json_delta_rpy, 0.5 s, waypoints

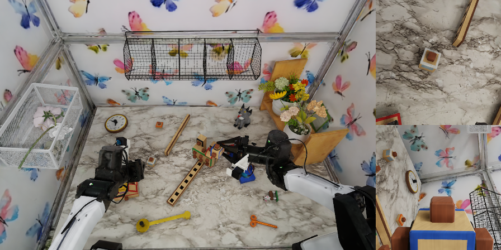R 322 -52 231, 31 95 -9, 24 1 97, 31. L 288 246 166, 70 -21 -69, -4 -97 25, 53. Camera -120 62 867, 65 0 -76, -1 -100 0

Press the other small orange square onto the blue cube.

{"right": {"position": {"x": -3.6, "y": -14.2, "z": 6.2}, "rotation": {"roll": -1.4, "pitch": -9.2, "yaw": -0.3}, "grip": 0.16}, "left": {"position": {"x": 59.8, "y": -40.9, "z": 133.3}, "rotation": {"roll": 1.2, "pitch": -31.7, "yaw": -21.0}}}
